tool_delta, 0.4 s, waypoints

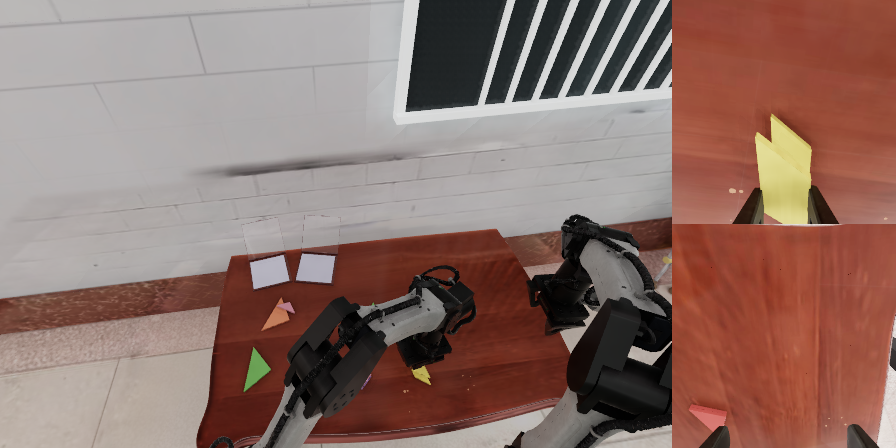R 438 690 385, -1 100 -1, 5 -1 -100, 66. L 167 782 327, 0 100 -2, 96 0 30, 26. Camera 824, -2 71 70, 100 2 0

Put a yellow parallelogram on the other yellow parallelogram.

R499500500501500501501 L499504499499502499494
